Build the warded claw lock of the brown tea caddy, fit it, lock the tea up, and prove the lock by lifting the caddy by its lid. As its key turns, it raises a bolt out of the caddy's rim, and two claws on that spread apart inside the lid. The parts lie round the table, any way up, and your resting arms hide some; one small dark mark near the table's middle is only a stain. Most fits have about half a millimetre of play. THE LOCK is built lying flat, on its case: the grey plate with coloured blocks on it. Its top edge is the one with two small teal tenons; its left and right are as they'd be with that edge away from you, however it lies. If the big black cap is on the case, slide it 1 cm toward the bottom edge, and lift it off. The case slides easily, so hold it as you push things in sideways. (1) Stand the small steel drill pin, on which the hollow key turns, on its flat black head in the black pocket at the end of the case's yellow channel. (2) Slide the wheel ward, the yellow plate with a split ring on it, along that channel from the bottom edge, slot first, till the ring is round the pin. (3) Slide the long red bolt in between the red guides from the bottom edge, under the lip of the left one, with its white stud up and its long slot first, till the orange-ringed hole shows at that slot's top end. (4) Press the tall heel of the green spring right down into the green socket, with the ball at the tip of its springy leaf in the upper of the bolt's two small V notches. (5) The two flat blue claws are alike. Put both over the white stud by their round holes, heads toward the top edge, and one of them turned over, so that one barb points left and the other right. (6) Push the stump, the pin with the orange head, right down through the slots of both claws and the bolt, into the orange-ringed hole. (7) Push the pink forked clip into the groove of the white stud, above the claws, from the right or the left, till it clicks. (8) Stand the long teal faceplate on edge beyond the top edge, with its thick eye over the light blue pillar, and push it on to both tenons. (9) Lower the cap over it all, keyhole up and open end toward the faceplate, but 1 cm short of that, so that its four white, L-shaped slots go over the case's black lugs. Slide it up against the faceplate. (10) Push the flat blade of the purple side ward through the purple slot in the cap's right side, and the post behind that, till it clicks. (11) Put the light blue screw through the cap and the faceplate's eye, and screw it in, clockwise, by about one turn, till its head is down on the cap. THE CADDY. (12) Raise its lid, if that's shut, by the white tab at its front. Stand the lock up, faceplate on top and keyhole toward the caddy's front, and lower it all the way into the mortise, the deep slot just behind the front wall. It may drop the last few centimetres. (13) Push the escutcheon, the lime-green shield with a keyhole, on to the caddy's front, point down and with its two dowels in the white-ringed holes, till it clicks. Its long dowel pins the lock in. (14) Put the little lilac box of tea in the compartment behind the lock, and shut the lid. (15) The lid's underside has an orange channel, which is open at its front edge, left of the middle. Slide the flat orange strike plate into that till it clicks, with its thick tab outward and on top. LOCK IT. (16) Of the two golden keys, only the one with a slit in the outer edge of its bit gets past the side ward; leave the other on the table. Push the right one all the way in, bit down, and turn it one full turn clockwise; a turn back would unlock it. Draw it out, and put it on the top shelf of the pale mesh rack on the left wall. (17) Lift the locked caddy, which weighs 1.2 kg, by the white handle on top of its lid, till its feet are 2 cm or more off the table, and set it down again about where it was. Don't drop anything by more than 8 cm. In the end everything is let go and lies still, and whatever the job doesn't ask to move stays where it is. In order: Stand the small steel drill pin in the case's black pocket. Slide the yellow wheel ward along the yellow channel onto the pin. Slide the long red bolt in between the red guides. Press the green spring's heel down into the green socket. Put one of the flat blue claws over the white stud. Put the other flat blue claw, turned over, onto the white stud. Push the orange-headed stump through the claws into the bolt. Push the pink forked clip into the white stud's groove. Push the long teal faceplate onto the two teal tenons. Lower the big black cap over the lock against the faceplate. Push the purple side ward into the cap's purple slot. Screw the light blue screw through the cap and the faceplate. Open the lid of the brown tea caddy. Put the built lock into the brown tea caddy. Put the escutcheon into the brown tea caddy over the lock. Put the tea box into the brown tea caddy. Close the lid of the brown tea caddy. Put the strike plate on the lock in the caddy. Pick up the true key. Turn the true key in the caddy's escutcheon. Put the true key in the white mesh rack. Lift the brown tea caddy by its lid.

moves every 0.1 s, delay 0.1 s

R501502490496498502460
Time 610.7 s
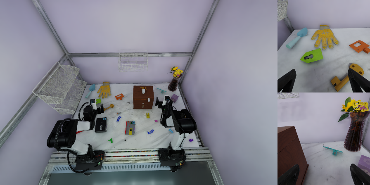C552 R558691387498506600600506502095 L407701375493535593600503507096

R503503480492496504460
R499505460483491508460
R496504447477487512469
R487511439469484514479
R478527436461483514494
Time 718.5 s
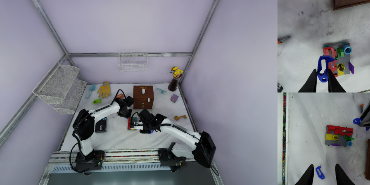C552 R505696318460591514493482598039 L481707348507599512599495484020

L501519492496483504500
L496517498498488503500
L497510500500493502500
L499506502501495501500
L500503503501496500500
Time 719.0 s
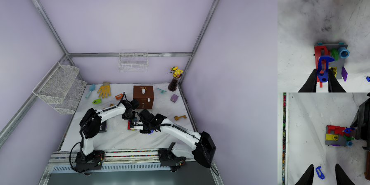C552 R505696318460591514493482598039 L484714345502600508600498499020

L499501502500497500500
hold
hold
hold
L498502501500499501500
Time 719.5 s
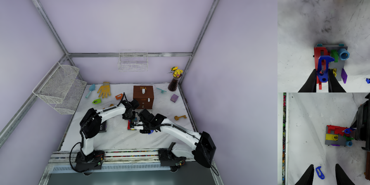C552 R505696318460591514493482598039 L484714345502600509600498500020

L498503502500501502500
L497504503
L497505504499502502500
L498503504
L498502504
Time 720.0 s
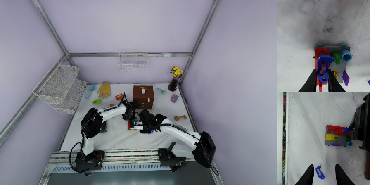C552 R505696318460591514493482598039 L483716345500600507600500500020

L499499504
L499499504
L499499504
L499499505
L499499504
L500498503
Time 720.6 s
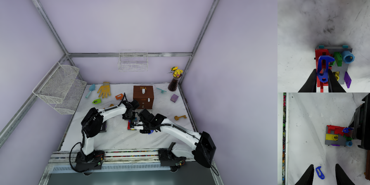C552 R505696318460591514493482598039 L483717345500600507600500500020

L501497501
L501497501
L500497501
hold
hold
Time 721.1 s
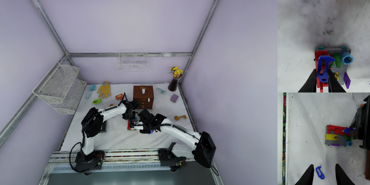C552 R505696318460591514493482598039 L483716346500600507600500499020

hold
L500499498500502500500
L501498496
L501498496500502501500
L501498495
L501498496
L501498497
L502498497
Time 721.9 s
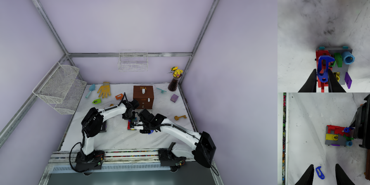C552 R505696318460591514493482598039 L483716346499600507600501498020

L502498497
L502498497
L502498498
L501498499
L501498500
L500498500
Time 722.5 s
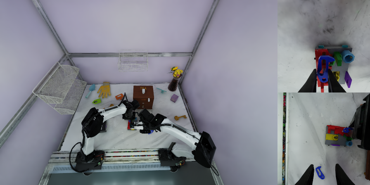C552 R505696318460591514493482598039 L483716345499600507600501497020

L500498500
hold
hold
L501498500
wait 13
L500500501
L500501501
L501501502501501500500
L500503501
L500504501
L500507501
L500510501
L500512501500500499500
L499515500
L498517499
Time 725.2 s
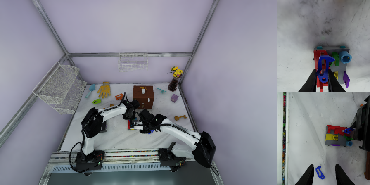C552 R505696318460591514493482598039 L484716346500600509600500497020

L499517499
L499517500500499500500
L499517500
L498517499499499501500
L498515499
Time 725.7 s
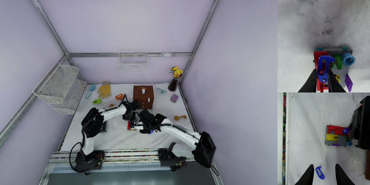C552 R505696318460591514493482598039 L483718346500600509600500497020

L498514499
L498514499
L498514499
L498513499
L498512499
L498509499
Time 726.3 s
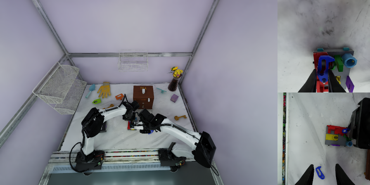C552 R505696318460591514493482598039 L483720346500600509600500497020

L498505499
L499502499
L499502499
L499500499500501500500
L500499500
L500499500500502500514
L500499500500501500509
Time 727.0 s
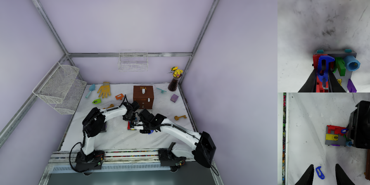C552 R505696318460591514493482598039 L483721346500600509600500497023

L500499500500501500505
hold
hold
hold
hold
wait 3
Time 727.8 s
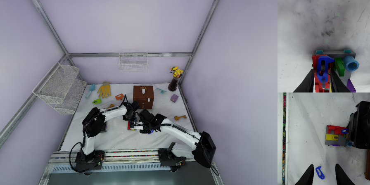C552 R505696318460591514493482598039 L484721346500600509600500497029

hold
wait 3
L499498498
L499497498
L499489498
L499482498
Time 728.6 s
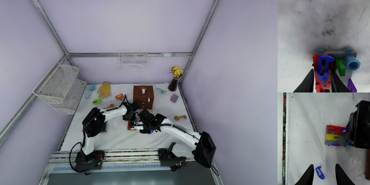C552 R505696318460591514493482598039 L483721345499600508600501497029

R504502501497505499540 L499464498
R508505502495509498540 L501446500
R516511503491519495522 L480438500505503491500
R523516503487528492500 L457439497507506485500
R530521504485535489500 L434448492510509483500
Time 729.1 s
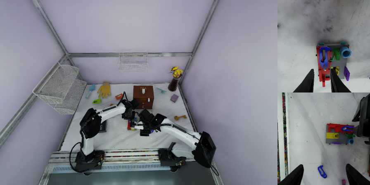C552 R507697318463592514504487599079 L477708343503600509600498494029

R533525504483538487500 L430457496514511481500
R535526504484540486500 L437463499520515483500
R536526503484541486500 L441465500525518485500
R537525503486541485500 L442464502530519489500
R538526502486541485500 L441462503533520493500
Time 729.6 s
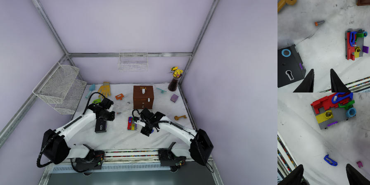C552 R516703320479597510542500591079 L446695338518595524598485486029

R537525500487540484500 L445463504534520499500
R536524499488538484500 L449465504534520503500
R530520497491530486500 L466472505528519505500
R525516497493523489500 L479478505522517505500
R519511496495515492500 L496483507516515503500
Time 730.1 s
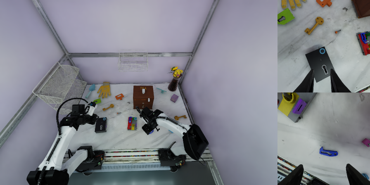C552 R526710321496600502577502563079 L420684336521582553595495470029

R515509496496510493500 L503487508511511501500
R513508496497506494500 L506489508509508500500
R512508496497504494500 L505489508508505499500
R512508496497503494500 L505489508508504498500
R511507496497503494500 L504489508508503498500
